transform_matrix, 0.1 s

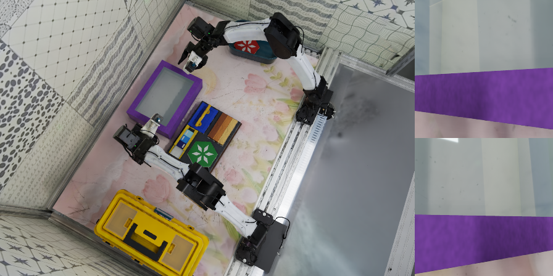R 555 -202 61, 47 50 -73, 85 -4 52, 45. L 566 134 57, 41 -54 -73, -86 4 -51, 46. Camera 158 376 1189, 14 -28 -95, -89 -45 0
right matrix: -0.235 0.852 0.468 0.555 0.863 -0.039 0.504 -0.202 0.448 0.522 -0.726 0.061; gripper: 0.045
left matrix: -0.302 -0.859 0.413 0.566 -0.841 0.036 -0.539 0.134 0.448 -0.510 -0.734 0.057; gripper: 0.046

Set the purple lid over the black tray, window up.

right matrix: -0.230 0.864 0.448 0.551 0.860 -0.035 0.510 -0.199 0.456 0.503 -0.734 0.037; gripper: 0.046
left matrix: -0.298 -0.864 0.405 0.564 -0.841 0.036 -0.540 0.130 0.452 -0.501 -0.737 0.039
